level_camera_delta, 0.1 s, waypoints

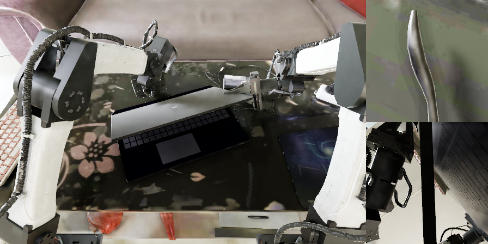R 131 468 476, -96 27 8, 19 82 -54, 7. L -128 548 586, -22 82 53, 93 1 38, 8. Camera 562, 0 78 62, 100 1 0

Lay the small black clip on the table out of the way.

R498492494491501505493 L463465501500502500492
